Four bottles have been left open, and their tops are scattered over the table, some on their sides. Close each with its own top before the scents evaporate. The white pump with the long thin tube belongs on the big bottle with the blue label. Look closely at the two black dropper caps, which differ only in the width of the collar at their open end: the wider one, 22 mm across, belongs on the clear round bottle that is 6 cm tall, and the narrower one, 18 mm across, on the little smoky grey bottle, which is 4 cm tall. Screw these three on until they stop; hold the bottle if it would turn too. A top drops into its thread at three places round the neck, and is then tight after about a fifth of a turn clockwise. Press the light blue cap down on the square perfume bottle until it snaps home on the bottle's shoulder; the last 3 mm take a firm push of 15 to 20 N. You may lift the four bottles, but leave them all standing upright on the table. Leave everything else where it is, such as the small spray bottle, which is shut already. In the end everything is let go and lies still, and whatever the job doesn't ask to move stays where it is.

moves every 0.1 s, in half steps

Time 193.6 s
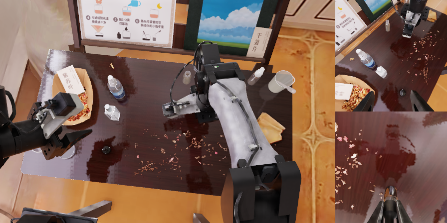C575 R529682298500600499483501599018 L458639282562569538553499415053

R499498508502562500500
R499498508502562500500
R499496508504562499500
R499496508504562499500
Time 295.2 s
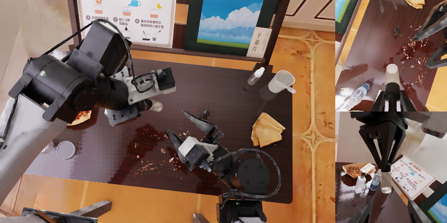C575 R509638282428502570563460566053 L491636292543589511526499403022

R532506462476504492500 L495534493488480514500
R536516472464512490500 L498548486483474519500
R553510475459522486500 L499566480478464524500
R560496480459528484500 L494574477474458529500
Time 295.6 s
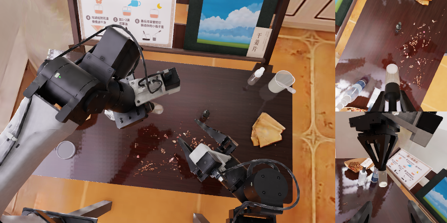C575 R515636277434512574567465566053 L493640291537592510535496406022

R564508481453530485500 L490580475475454531500
R567522479445532485500 L486582476477452532500
R570526472443532485500 L484584474479450534500
R569518466443530485500 L484582474482450535500
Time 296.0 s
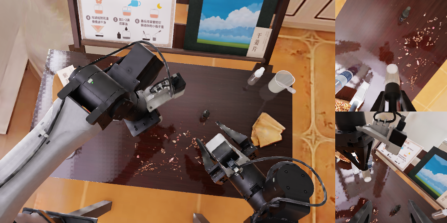C575 R526635276449533580577475559053 L494650288523597507553493415022

R568512458445526485500 L484582476486450537500
R564510455445522487500 L484582476490450538500
R562516455442518491500 L480582477494450537500
R558522456439516496500 L480580477496450539500
